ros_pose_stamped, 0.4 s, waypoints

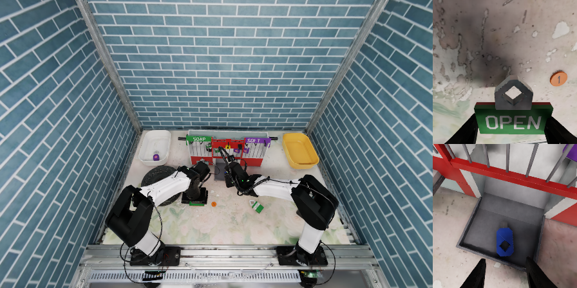R 358 -22 68, 68 20 -71, 29 -96 0, 45. L 216 144 59, 0 -8 -100, -6 -99 8, 71. Camera -126 60 893, 64 -1 -77, 0 -100 1
right_pose: {position: {x: 0.3583, y: -0.0222, z: 0.0680}, orientation: {x: -0.913, y: -0.137, z: -0.379, w: 0.055}}
right_gripper: {position: 0.0448}
left_pose: {position: {x: 0.2162, y: 0.1440, z: 0.0592}, orientation: {x: 0.999, y: -0.030, z: 0.000, w: 0.041}}
left_gripper: {position: 0.0711}

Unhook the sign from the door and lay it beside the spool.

right_pose: {position: {x: 0.3588, y: -0.0218, z: 0.0689}, orientation: {x: -0.913, y: -0.137, z: -0.380, w: 0.057}}
right_gripper: {position: 0.0451}
left_pose: {position: {x: 0.2260, y: 0.1519, z: 0.0265}, orientation: {x: 1.000, y: -0.002, z: 0.013, w: 0.006}}
left_gripper: {position: 0.0308}
